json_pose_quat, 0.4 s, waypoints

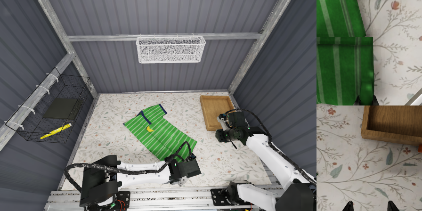R 283 -298 103, 42 3 -91, 8 -100 0, 37. L 111 -48 53, 26 -23 -94, -77 -63 -6, 12. Camera -54 60 794, 64 -1 -77, -2 -100 -1
{"right": {"position": [0.283, -0.298, 0.103], "rotation": [0.008, -0.976, -0.040, -0.216], "gripper": 0.037}, "left": {"position": [0.111, -0.048, 0.053], "rotation": [0.048, 0.887, -0.426, 0.172], "gripper": 0.012}}

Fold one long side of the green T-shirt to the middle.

{"right": {"position": [0.283, -0.298, 0.104], "rotation": [0.008, -0.975, -0.040, -0.217], "gripper": 0.038}, "left": {"position": [0.102, -0.033, 0.028], "rotation": [0.018, 0.887, -0.439, 0.140], "gripper": 0.000}}
